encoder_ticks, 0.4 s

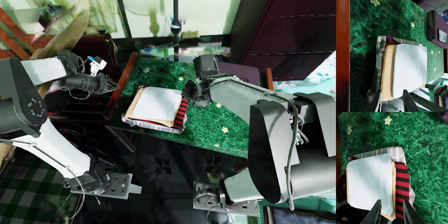R joints 17 93 55 -21 -10 36, 360 -76 152, 42 32 -85, -18 -88 -43, 33. L joints 22 105 67 -40 42 15, 378 250 159, 40 -57 -72, -9 -81 58, 33. Camera -17 -60 686, 48 10 -87, 11 -99 -5
2244,3106,2673,1804,1930,2460,33,2294,3241,2816,1589,2529,2214,33

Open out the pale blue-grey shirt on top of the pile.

2209,3067,2778,1624,2015,2350,34,2280,3163,2881,1476,2327,2294,34
